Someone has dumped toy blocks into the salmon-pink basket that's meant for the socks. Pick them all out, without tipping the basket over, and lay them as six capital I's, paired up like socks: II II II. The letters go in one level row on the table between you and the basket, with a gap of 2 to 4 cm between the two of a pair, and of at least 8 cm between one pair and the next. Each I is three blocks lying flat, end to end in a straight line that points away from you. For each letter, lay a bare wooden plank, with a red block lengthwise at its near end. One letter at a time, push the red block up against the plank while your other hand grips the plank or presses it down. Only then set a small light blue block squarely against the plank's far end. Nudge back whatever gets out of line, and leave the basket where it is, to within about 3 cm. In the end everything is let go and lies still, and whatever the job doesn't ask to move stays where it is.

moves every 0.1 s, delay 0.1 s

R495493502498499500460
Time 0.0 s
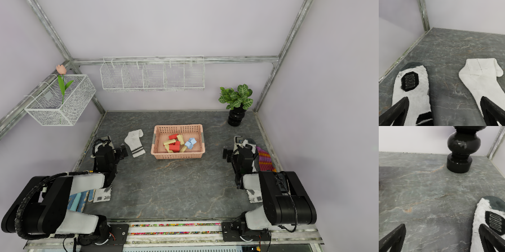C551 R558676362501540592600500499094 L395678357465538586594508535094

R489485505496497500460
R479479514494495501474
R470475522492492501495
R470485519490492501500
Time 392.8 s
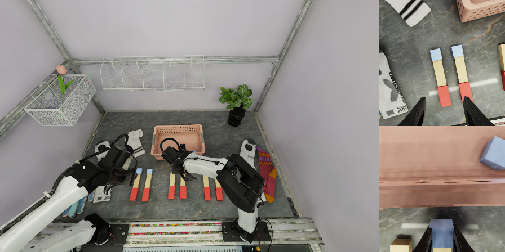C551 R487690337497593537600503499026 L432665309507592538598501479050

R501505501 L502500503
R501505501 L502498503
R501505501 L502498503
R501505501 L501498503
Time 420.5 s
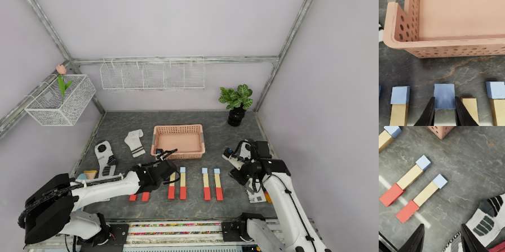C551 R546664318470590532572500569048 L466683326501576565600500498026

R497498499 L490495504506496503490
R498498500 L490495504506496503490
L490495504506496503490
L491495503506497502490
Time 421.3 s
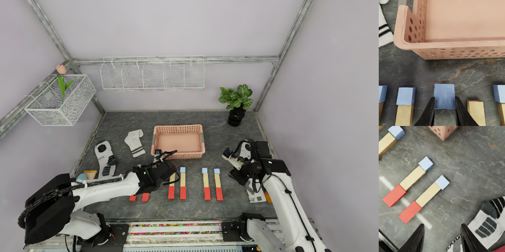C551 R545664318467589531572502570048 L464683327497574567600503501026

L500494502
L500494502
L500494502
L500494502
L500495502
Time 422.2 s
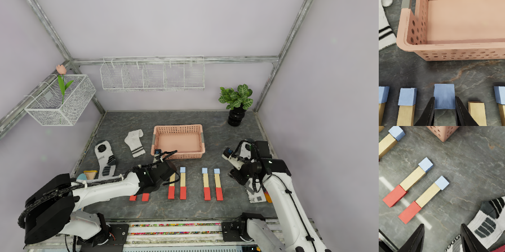C551 R545663318467589531572502570048 L464683327496573568600504502026

L501496501
L501496501
L501496501
L501496501
L501498501
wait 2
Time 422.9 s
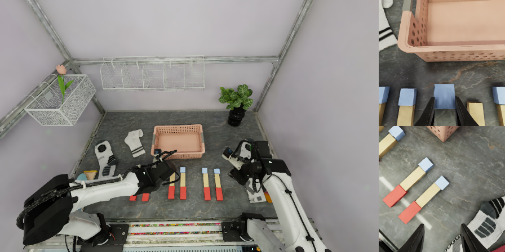C551 R545663318467589531572502570048 L464682327497573569600503502026

hold
L510504504498501500490
L520509508497501500490
L530514512495501500490
L531520511493502500490
L528521507492502500490
L518516501493502500490
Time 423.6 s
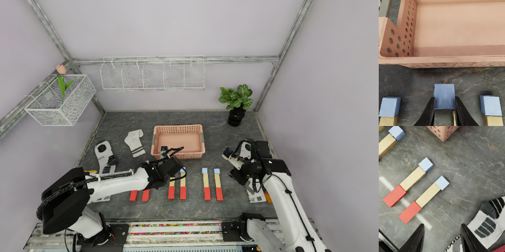C551 R545663318467589531572502570048 L472684332497573568600503501026

L515516499493502500490
L512519496493502501490
L512521496493502501490
L510521495493501501490
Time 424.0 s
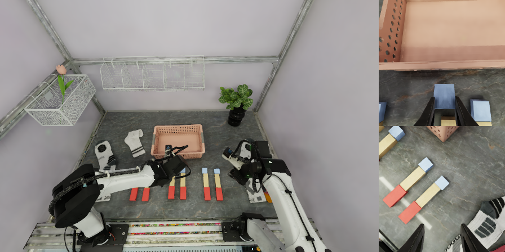C551 R545663318467589531572502570048 L476685333499575566600501501026

L507520494494501501490
L505518493495501501490
L504519492495501501490
L503520492495501501490
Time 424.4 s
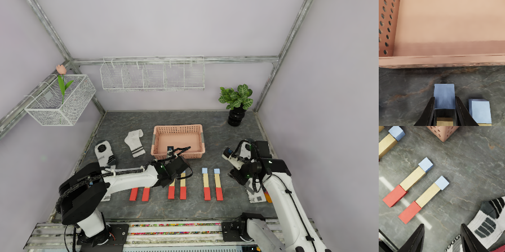C551 R545663318467589531572502570048 L478688333498576565600502500026

L502520492496501501490
L501519493496501501490
L499517493496501501490
L498517494495501502490
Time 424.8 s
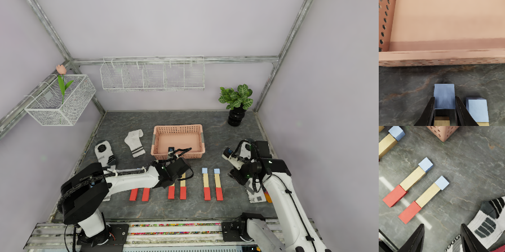C551 R545663318467589531572502570048 L479689332499576565600501500026

L497517494495501502490
L497517494495501502490
L497517494495501502490
L497517494495501502490
L497517493495501502490
L497517493495501502490
L497515494495501502490
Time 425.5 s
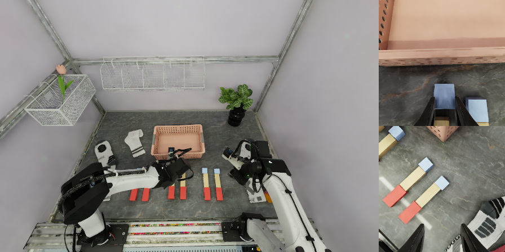C551 R545663318467589531572502570048 L479689332500576565600501500026

L498512495496500502490
L498511496496500502490
L498511496497500502490
L498511496497500502490
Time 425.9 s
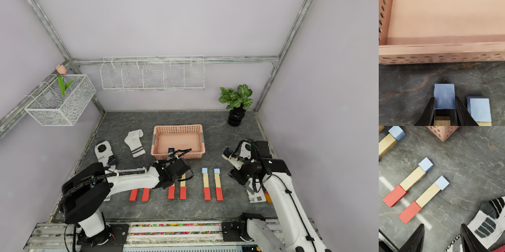C551 R545663318467589531572502570048 L479690331500577564600501500026

L498510496497501502490
L498510496497501502490
L498510496497501502490
L498510496497501502490
L498510496497501502490
L498510496497501502490
L498507497
L499504498
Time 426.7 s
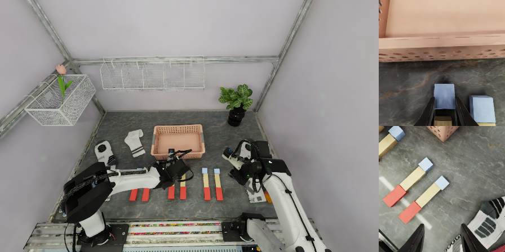C551 R545663318467589531572502570048 L479692331499578563600502500026

hold
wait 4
L500501499499500500521
L500501499499500500521
L500501499499500500518
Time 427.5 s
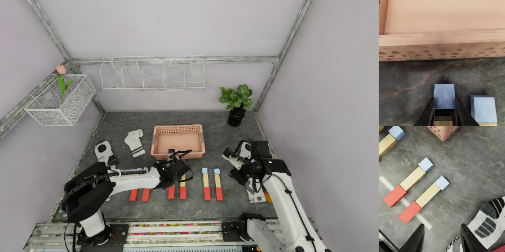C551 R545663318467589531572502570048 L478692330499578562600502499036

hold
hold
hold
L499493498
L500485497
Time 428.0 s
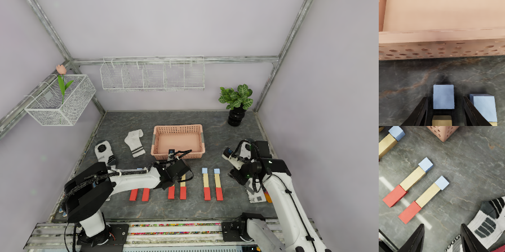C551 R545663318467589531572502570048 L478693330499579562600502499045

L501477495
L504469495
L506460496503499497500
L505456497503499496500
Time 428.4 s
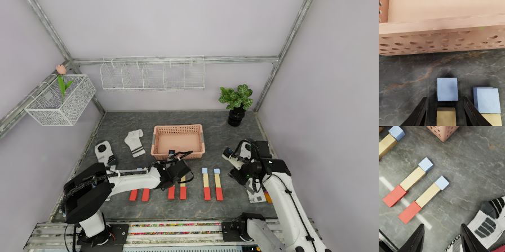C551 R545663318467589531572502570048 L478691328497580559600506498045

L504462501499499496500
L502470504495499497500
L502482507490499496500
L501491509487499496500
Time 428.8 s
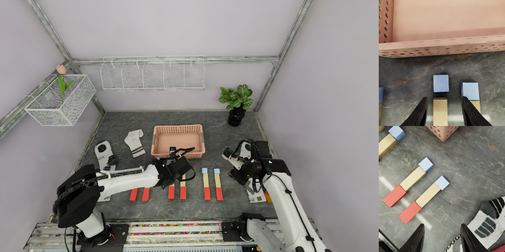C551 R545663318467589531572502570048 L480683327499582558600503497045

L499497508489499498500
L499503505489500499505
L500506502490502499505
L500504504491502499500
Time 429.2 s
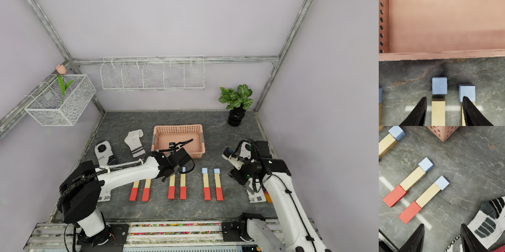C551 R545663318467589531572502570048 L480682329500588548600500499048

L498502504494501499500
L498501502496501500500
L497501499
L497500501
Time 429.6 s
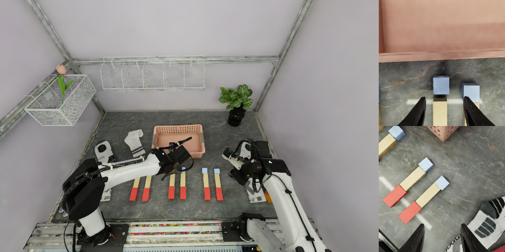C551 R545663318467589531572502570048 L479684329501591542600500499050

L497499502
L497499502
L497499502
L497499502
L497499502
L497499502
L498499502
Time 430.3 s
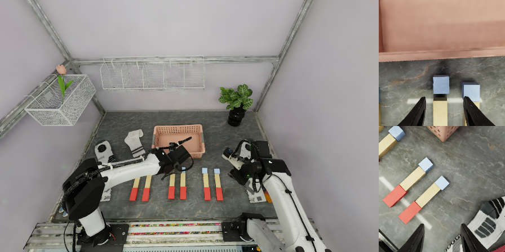C551 R545663318467589531572502570048 L479684329501591542600500498050

L498499501
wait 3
L498507502500498500500
L497514503500497500500
L497515504500497500500
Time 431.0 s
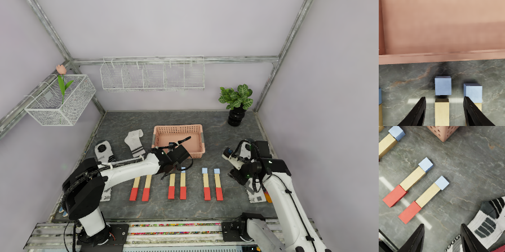C551 R545663318467589531572502570048 L479684329500591541600500498050

L500517505
L502515506
L504513506
L504512506
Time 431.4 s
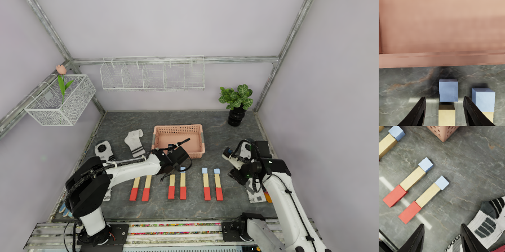C551 R545663318467589531572502570048 L477689329498592540600502499050

L504509506
L505508506
L505508507
L506509508
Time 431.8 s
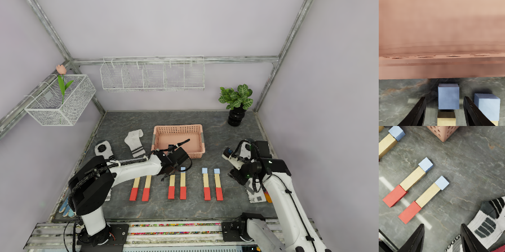C551 R545663318467589531572502570048 L477692330498591540600502500050

L506507507
L506504506
L506500505
L506499505
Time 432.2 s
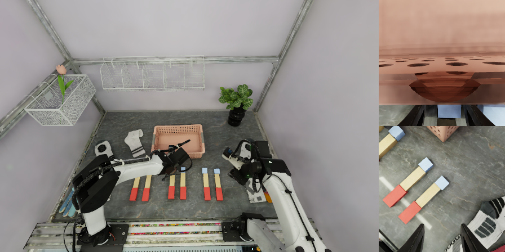C551 R545663318467589531572502570048 L477694331498592540600502501050

L506499505
L506499505
L506499504
L505499504
L505499504
L506499504
L505499504
L505499504
L505499504
L505499504
L505499504
L505499504
L504499503
L503499503
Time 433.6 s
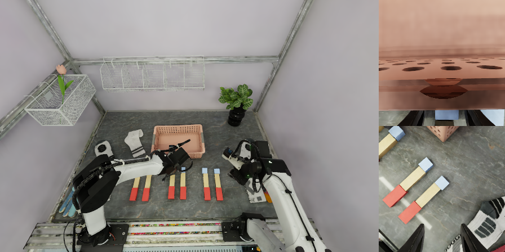C551 R545663318467589531572502570048 L478694332499591541600501501050

L503498503
L503498503
L503498502
L503498502
L503498502
L503498502
L503498502501499499460
L503498502501499499460
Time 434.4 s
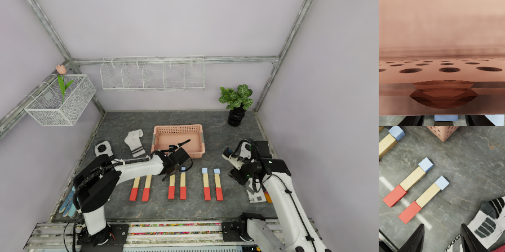C551 R545663318467589531572502570048 L478695332499591541600501501041

L502498502501499500469
L501499501500499500476
L501499501500500500476
L500499500500500500476
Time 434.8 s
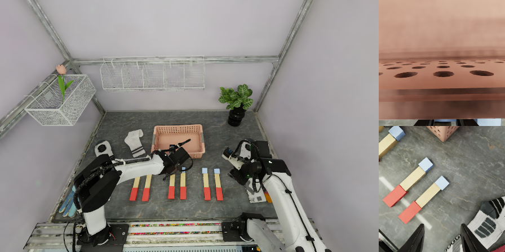C551 R545663318467589531572502570048 L479694332499591541600501501026

L500499496
L499499493
L499499493
L498498490500501500490
L497498488
L497498487
L497497485
L497497482500502501490
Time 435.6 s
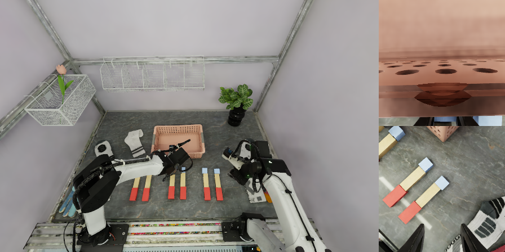C551 R545663318467589531572502570048 L478695332500591542600500501026

L496497484
L496497487
L496497490
L496497491
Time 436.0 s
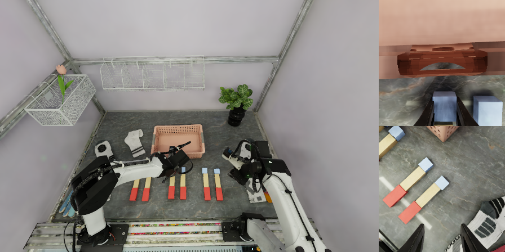C551 R545663318467589531572502570048 L478695330500591542600500499026

L496497491
L496497491
L496497491
L496497491
L497497492
L498497495
L499497498
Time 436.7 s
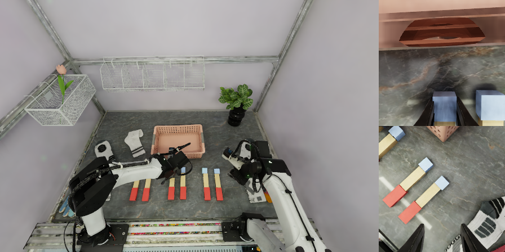C551 R545663318467589531572502570048 L478695328500591541600501498026

L500497500
L500497500
L500497500
L500497500
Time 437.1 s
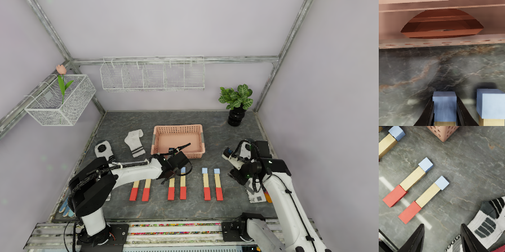C551 R545663318467589531572502570048 L477695327499591541600502499026

L500497500
L500497500
L501497501
L501497501
L501497501
L501497501500500499521
L501497501501500499521
L501497501501499499518
L502498501
L502498502
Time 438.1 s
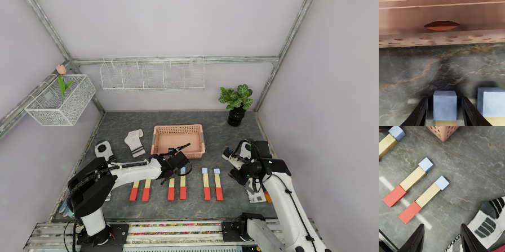C551 R545663318467589531572502570048 L477694327499591541600501499045

L502498502
L502490501
L502482500
L503474499
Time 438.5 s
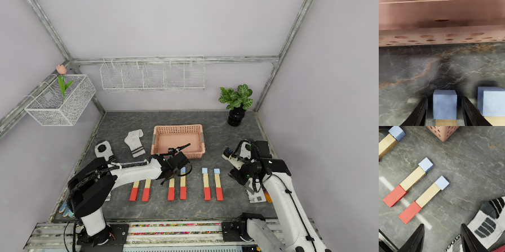C551 R545663318467589531572502570048 L477694326499591540600502499045

L505469500
L504467500
L501469500501500499500
L486470502498503501505
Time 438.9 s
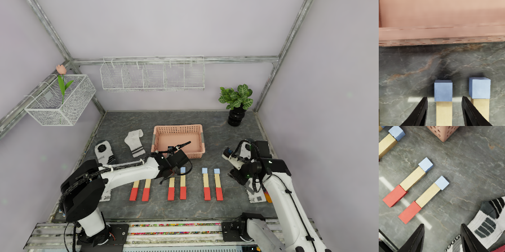C551 R545663318467589531572502570048 L477686325500591541600501499045

L475471506496506502505
L465474507495510502500
L458478510494512502500
L458485506493515503500
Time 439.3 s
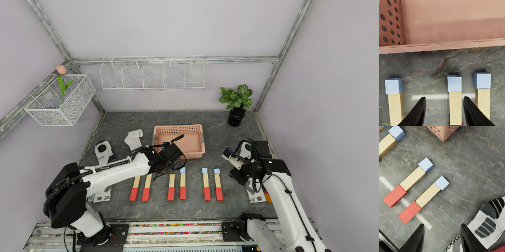C551 R545663318467589531572502570048 L470677326501592539600501495050

L458491501492517503500
L459494497493519502500
L458493496493520501500
L459491494495521499500
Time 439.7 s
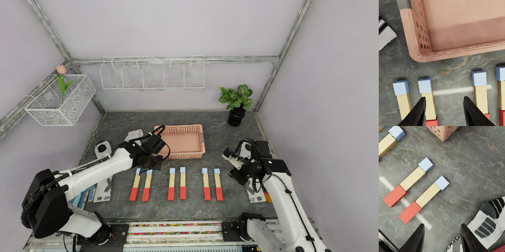C551 R545663318467589531572502570048 L455673327503594533599502484050

L461491493496522498500
L463493490497523498500
L464493486499524497500
L466493484500525496500
